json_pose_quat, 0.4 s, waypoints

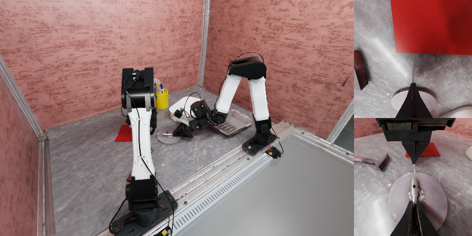R 285 5 24, 49 71 -51, 82 -57 0, 11. L 356 107 32, -1 3 -100, 86 -51 -3, 1. Camera -270 375 561, 69 -47 -55, -57 -82 0
{"right": {"position": [0.285, 0.005, 0.024], "rotation": [0.229, -0.770, -0.401, -0.440], "gripper": 0.011}, "left": {"position": [0.356, 0.107, 0.032], "rotation": [0.015, -0.870, -0.493, 0.000], "gripper": 0.001}}

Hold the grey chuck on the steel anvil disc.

{"right": {"position": [0.287, 0.003, 0.024], "rotation": [0.229, -0.771, -0.399, -0.441], "gripper": 0.000}, "left": {"position": [0.353, 0.102, 0.031], "rotation": [0.008, -0.872, -0.490, -0.004], "gripper": 0.000}}
